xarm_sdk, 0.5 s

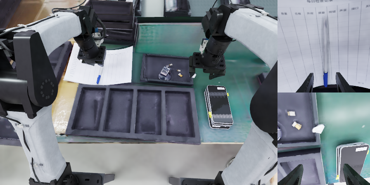R 390 -216 95, -1 -5 -100, -11 -99 5, 70. L 462 210 59, 15 0 -99, -6 -100 -1, 39. Camera 54 2 572, 47 4 -88, 5 -100 -2
right.set_servo_cartesian([389.7, -215.9, 95.2, 177.2, 0.4, -6.4])
right.set_gripper_position(650)
left.set_servo_cartesian([462.3, 209.8, 58.9, -179.3, -8.8, -3.7])
left.set_gripper_position(359)

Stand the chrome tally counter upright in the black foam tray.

right.set_servo_cartesian([405.8, -90.1, 95.8, 178.9, -25.6, -26.9])
right.set_gripper_position(643)
left.set_servo_cartesian([462.1, 209.7, 59.1, -179.3, -8.8, -3.7])
left.set_gripper_position(348)
